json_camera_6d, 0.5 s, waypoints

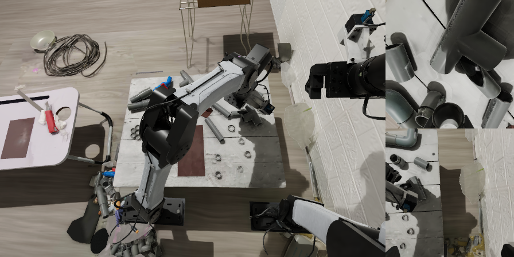R 310 -94 436, 11 -6 99, 99 1 -11, 95. L 174 -108 713, 22 14 97, -59 80 2, 25. Camera 700, -11 -40 -91
{"right": {"position": [0.310, -0.094, 0.436], "rotation": [0.003, -0.998, -0.063, 0.993, 0.010, -0.114], "gripper": 0.095}, "left": {"position": [0.174, -0.108, 0.713], "rotation": [0.773, 0.580, -0.257, -0.595, 0.803, 0.022], "gripper": 0.025}}

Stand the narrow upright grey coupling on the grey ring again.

{"right": {"position": [0.310, -0.094, 0.436], "rotation": [0.003, -0.998, -0.063, 0.994, 0.010, -0.113], "gripper": 0.095}, "left": {"position": [0.160, -0.132, 0.679], "rotation": [0.910, 0.186, -0.370, -0.126, 0.976, 0.180], "gripper": 0.022}}
